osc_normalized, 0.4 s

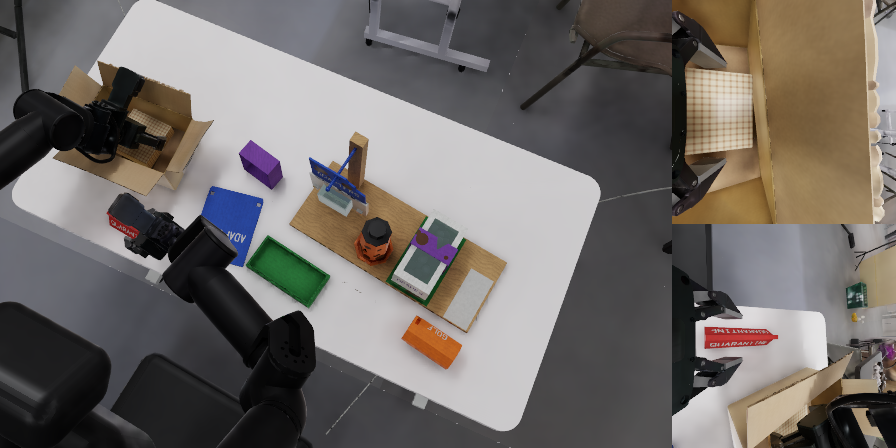R 339 239 57, 1 71 -70, 100 -1 0, 53. L 538 370 27, 44 1 -90, 3 -100 0, 106. Camera 188 -314 1340, 27 15 -95, 49 -87 0

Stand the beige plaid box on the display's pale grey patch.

[-0.003, -0.041, 0.041, 0.000, 0.000, 0.000, -0.02, 0.001, 0.000, -0.058, 0.000, 0.000, 0.000, -1.00]
